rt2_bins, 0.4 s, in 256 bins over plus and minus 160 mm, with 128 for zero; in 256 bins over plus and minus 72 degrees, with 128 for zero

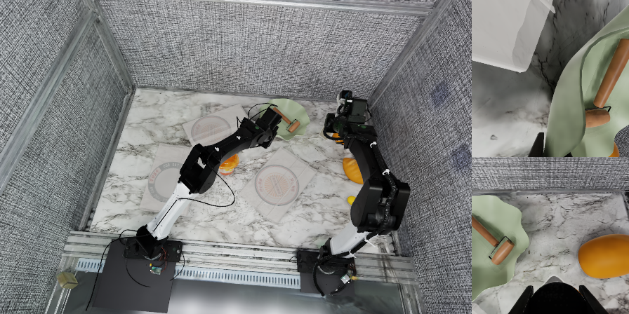R 491 -323 188, 72 -2 -69, -3 -100 0, 39. L 499 -102 52, 53 -34 -78, 66 -40 63, 11. Camera -139 26 983, 48 1 -87, 7 -100 2

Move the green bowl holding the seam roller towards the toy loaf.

0 128 128 128 128 128 128 255 130 129 127 128 128 128 255
